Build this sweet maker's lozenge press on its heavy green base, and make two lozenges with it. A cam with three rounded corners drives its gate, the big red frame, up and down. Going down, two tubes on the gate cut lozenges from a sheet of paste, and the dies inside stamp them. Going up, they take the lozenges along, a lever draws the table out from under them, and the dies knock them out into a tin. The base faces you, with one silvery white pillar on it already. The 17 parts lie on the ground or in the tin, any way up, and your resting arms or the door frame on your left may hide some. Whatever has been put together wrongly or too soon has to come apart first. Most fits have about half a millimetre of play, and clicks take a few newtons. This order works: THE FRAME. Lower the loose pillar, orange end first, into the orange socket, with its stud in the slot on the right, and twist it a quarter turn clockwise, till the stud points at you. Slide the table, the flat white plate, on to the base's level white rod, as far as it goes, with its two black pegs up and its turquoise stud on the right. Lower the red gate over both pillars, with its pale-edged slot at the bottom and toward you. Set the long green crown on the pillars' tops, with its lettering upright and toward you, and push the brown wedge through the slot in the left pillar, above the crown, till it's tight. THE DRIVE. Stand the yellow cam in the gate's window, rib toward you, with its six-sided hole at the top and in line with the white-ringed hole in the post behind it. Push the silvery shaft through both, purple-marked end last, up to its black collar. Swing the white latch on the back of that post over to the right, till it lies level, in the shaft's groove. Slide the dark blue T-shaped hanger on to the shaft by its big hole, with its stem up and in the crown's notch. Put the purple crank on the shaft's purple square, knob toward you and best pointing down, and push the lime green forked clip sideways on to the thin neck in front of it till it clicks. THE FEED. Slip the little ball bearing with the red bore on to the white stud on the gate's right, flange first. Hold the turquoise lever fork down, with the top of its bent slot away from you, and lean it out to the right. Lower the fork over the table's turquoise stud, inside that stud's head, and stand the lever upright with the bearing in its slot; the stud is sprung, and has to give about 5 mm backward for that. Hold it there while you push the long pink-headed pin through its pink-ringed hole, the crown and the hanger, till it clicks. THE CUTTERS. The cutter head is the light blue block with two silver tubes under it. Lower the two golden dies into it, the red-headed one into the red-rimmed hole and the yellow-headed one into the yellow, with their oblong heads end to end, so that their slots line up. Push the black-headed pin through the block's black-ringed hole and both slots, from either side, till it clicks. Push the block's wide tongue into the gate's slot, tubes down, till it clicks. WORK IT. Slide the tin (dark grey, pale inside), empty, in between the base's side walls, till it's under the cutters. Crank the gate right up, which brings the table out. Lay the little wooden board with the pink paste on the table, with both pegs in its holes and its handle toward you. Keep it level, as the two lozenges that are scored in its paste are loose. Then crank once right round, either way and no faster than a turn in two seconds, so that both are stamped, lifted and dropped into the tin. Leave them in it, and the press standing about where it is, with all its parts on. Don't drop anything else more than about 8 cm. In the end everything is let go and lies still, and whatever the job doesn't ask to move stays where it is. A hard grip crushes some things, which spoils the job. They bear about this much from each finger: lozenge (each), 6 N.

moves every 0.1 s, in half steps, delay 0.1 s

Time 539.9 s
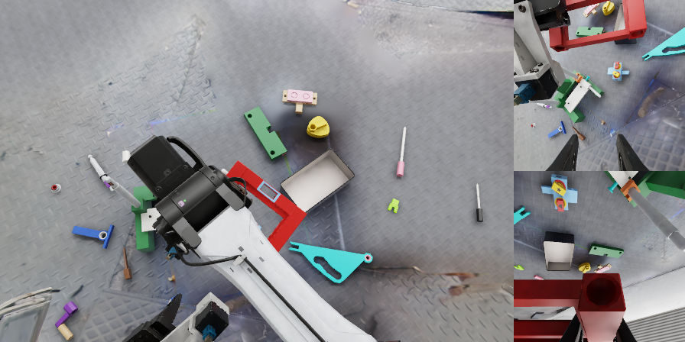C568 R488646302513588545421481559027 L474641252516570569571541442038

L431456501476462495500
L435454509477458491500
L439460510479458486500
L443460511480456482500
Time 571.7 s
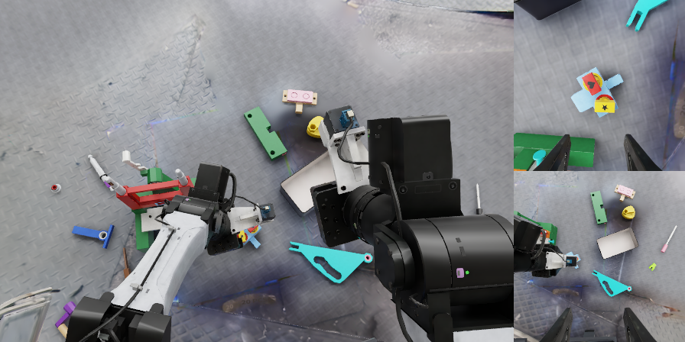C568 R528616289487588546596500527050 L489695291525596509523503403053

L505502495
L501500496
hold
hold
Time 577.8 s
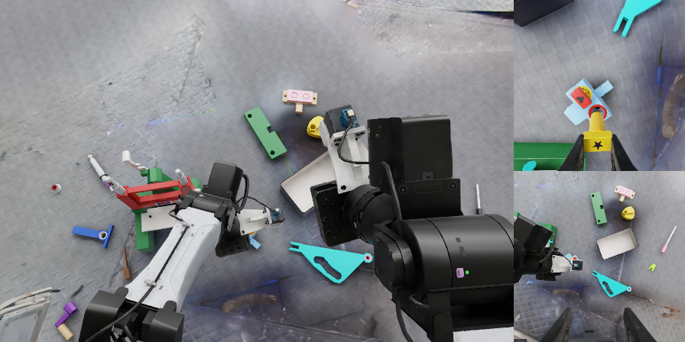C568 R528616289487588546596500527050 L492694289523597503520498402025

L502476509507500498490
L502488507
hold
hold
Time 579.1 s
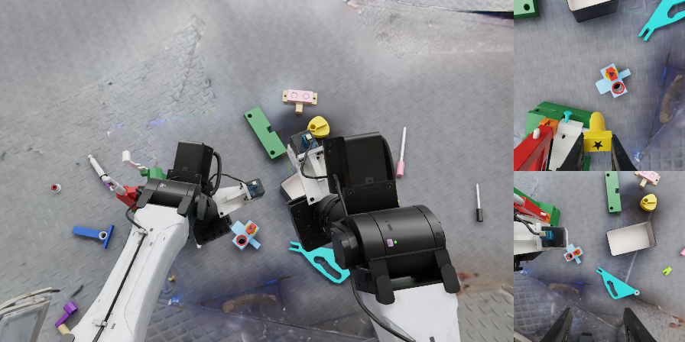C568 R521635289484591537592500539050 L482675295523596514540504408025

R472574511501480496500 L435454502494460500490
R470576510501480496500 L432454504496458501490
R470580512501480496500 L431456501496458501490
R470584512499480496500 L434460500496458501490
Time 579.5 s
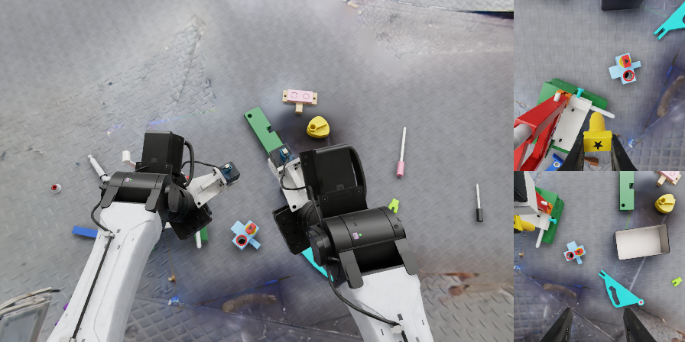C568 R517647290482592535588499548050 L472668297520597517556503417025

R471586513497480495500 L432460499496458499490
R471586513497480495500 L432462497496456499490
R472584511497480495500 L432464497496458499490
R471586508497480495500 L433464495498458499490
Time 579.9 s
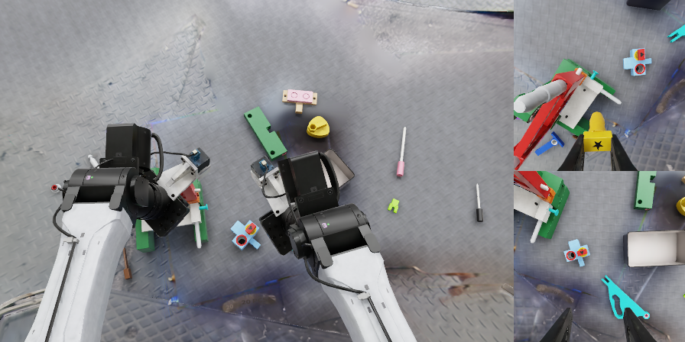C568 R512661291481594530583499556050 L462662297517597519571502429025

R471586508497480495500 L431466495498458499490
R471584506497480495500 L433468493498458499490
R471586506497480497500 L431468493498458499490
R471588506497480497500 L431470493498458499490
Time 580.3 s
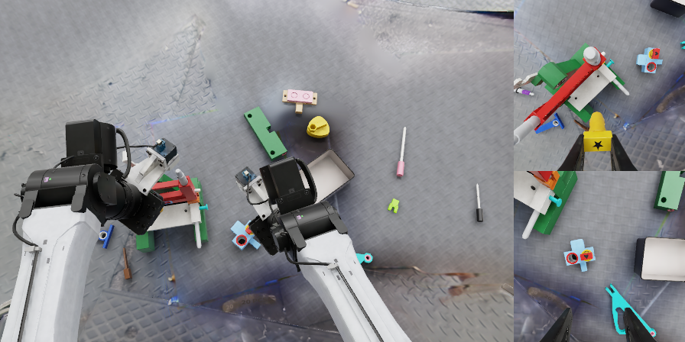C568 R507674292481595525577499564050 L452656297514597522582501443025

R474586505497480497500 L432472491498458499490
R470588502497480497500 L430472490498458499490
R470588502497478497500 L430474488498456499490
R471586500495480496500 L430476488500458500490
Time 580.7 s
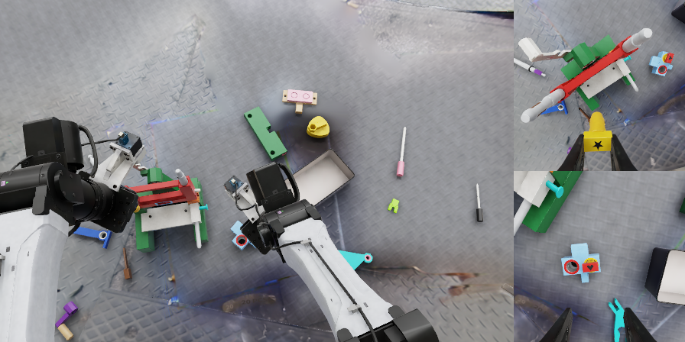C568 R503687294481596521571498571050 L442652296510597524592500460025

R482560497496486499500 L423480486499454498490
R491532493498490499500 L415480484499450498490
R498510491 L430484488500458500490
R501508488 L429496488498458499490
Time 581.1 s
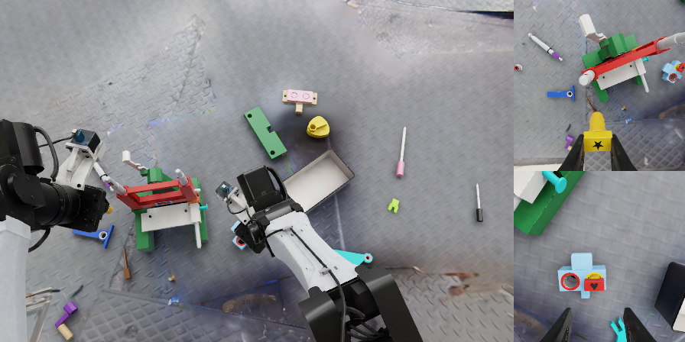C568 R499695295481596519566498575050 L430648294506596527598500480025

R502510484 L430504488499460498490
R503510482 L432504491499462498490
R503510482 L436516498498466499490
R502508486 L450528507496472499490
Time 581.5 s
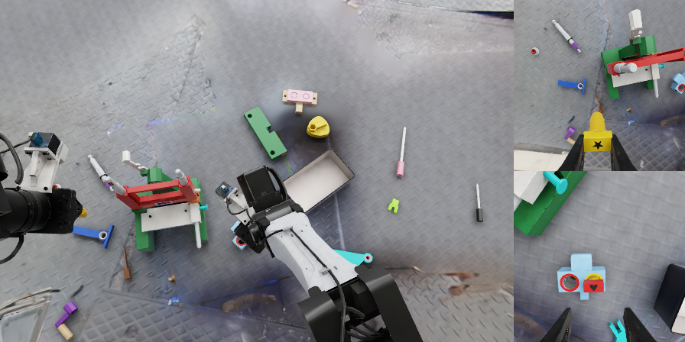C568 R500695295481596519565498576050 L420646292502596528600499497025

R500504492 L457538511496478499490
R499500496 L457542513496480499490
R499500496 L459538513498482499490
R499500496 L463536512498484499490
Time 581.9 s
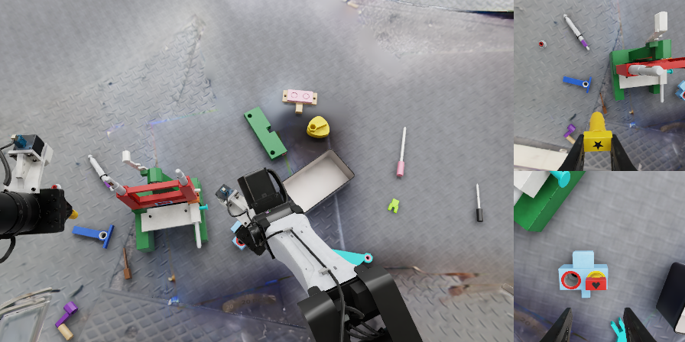C568 R500696294481597518564498576050 L416647292500596528600498505025

R501500496 L468536512498486499490
L468536512498486499490
L468538510496486499490
L471538508496486499490
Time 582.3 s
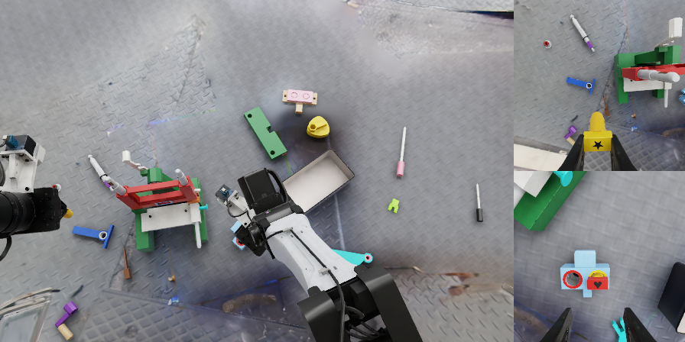C568 R500696294481597517564499577050 L413648292499596529600498509025

L475536507496488499490
L479532509496490499490
L481530507496492499490
L484530506496492499490
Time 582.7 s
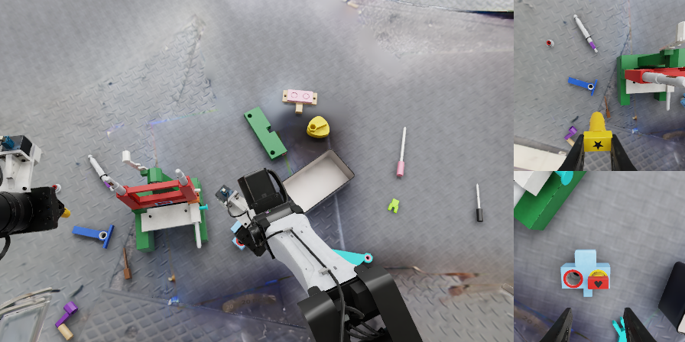C568 R500696293481597517564499577050 L412649293499596529599498511025

L484528506496492499490
L484528506496492499490
L486526504496494499490
L491518502
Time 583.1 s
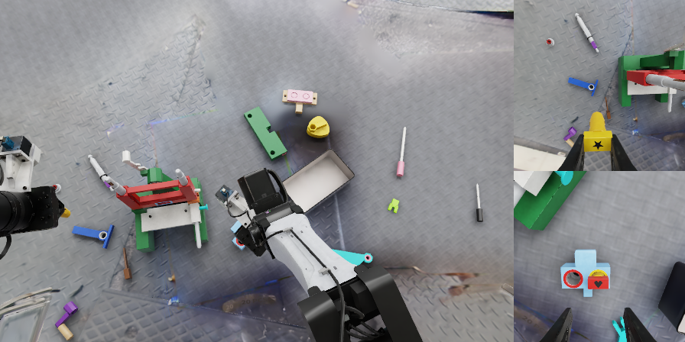C568 R500696293481597517564499577050 L410651293499596528599498513025

L496508499
hold
L501502496
hold
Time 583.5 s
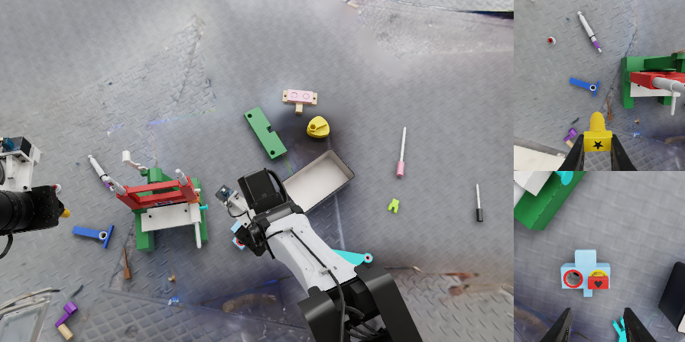C568 R500696293481597517564499577050 L409653294498596527599498514025

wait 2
R497512503
R494524507499500496500
R491534510
R488540511500500494500
R490528514
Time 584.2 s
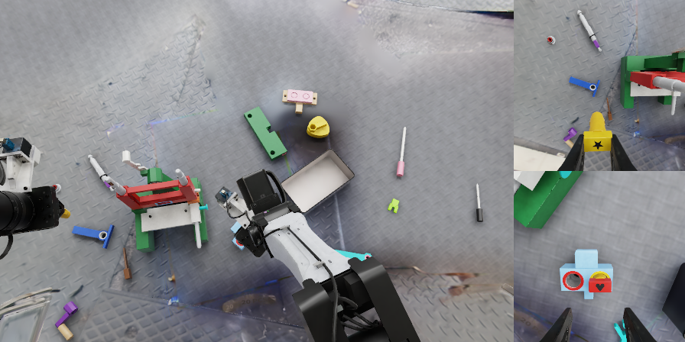C568 R499699293482597515564500577050 L409653293498596527599498514025

R493522519505502495500
R494518521505502497500
R495520519505504497500
R495522519
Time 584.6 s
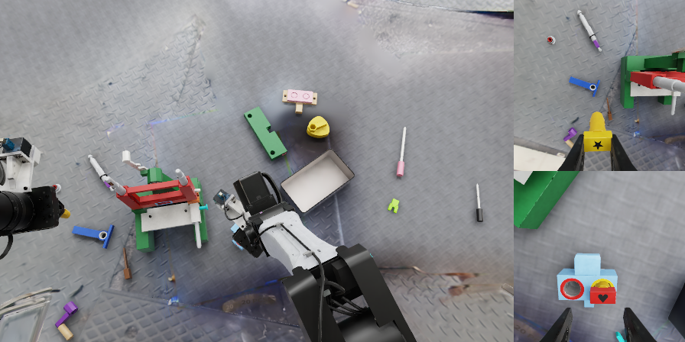C568 R498703293483597514563500578050 L409653293498596527599498514025

R492520521505504497500
R493522519
R493516517
R495510517
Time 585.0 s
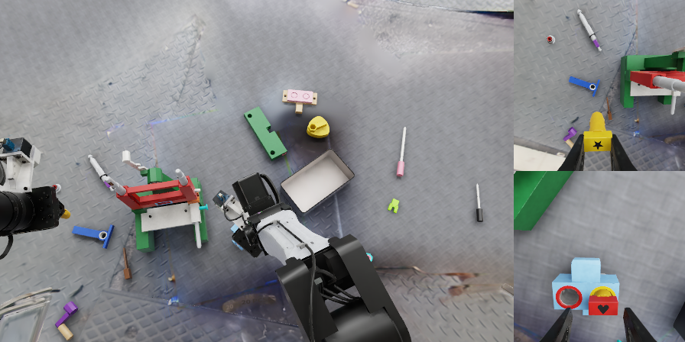C568 R498706293483598514563500578050 L410653293498596527599498514025

R495504517504504499500
R498504516
R498504514
R498504514
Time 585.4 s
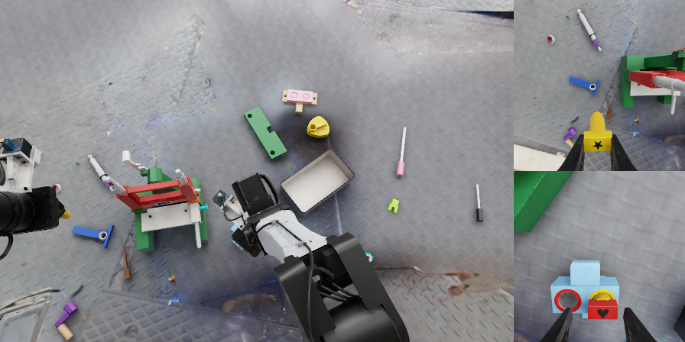C568 R498706294483597515563499578050 L410653293498596527599498514025

R498502514
R497500512
R498498508
hold
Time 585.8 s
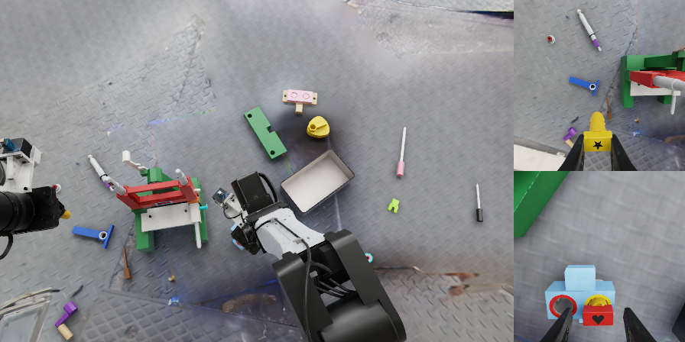C568 R498707295483597516564498577050 L410653293498596527599498514025

hold
R500500500501498498460
R498500499500498500460
R498500499500498500469
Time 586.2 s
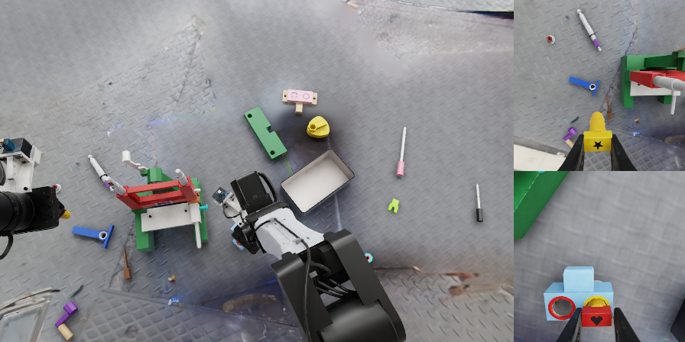C568 R497706296484597517564498577028 L410653293498596527599498514025

R501502498500500500476
R501502498500500500476
R501502498500500500476
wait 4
R501496498
R501488498
R501484496
R501478496
R501470496
R501460496
